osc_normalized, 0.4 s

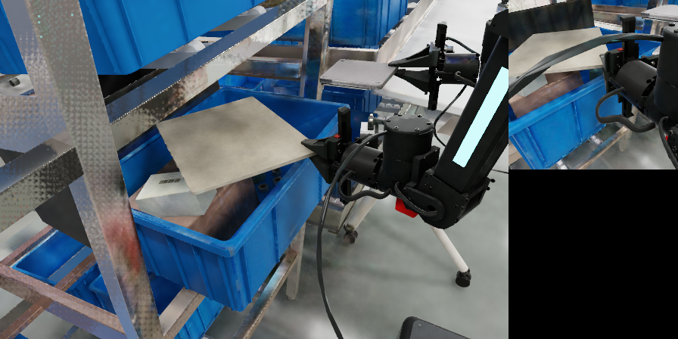R 337 -157 266, 98 14 -15, 15 1 99, 12. L 409 98 209, 95 -27 -18, 17 -4 98, 7. Camera 210 635 610, 38 -68 -62, -87 -49 0

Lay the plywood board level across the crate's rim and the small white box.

[0.000, 0.000, 0.000, 0.000, 0.000, 0.000, 1.00, -0.052, 0.097, -0.026, 0.080, -0.001, 0.440, 1.00]
